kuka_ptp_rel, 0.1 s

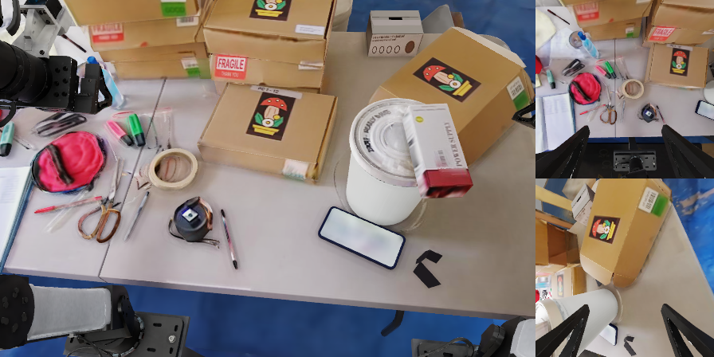R joints -27 90 73 -48 -30 4, 364 -388 186, 56 29 -78, -26 -83 -49, 95. L joints 13 77 98 -83 6 12, 278 344 322, 48 0 -88, -1 -100 0, 95. Camera -75 0 718, 51 10 -86, 10 -99 -6

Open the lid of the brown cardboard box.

R: PTP_REL {A1 -0.39, A2 1.64, A3 -0.52, A4 2.24, A5 -1.24, A6 1.51}
